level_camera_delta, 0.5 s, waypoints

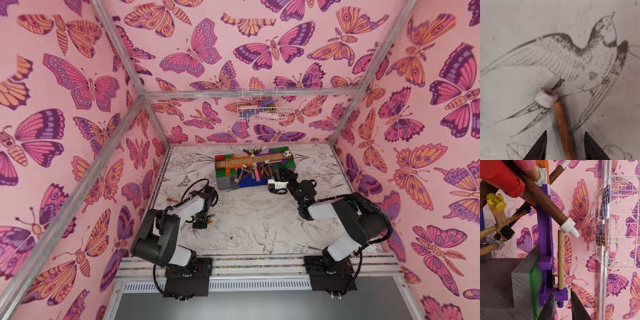R 201 707 523, -38 -2 92, -1 -100 -2, 15. L -215 866 300, -26 96 -5, -9 3 100, 34. Camera 886, -1 77 64, 100 1 0

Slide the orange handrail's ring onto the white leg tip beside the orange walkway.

R501500500499500499499 L499503499499502501466
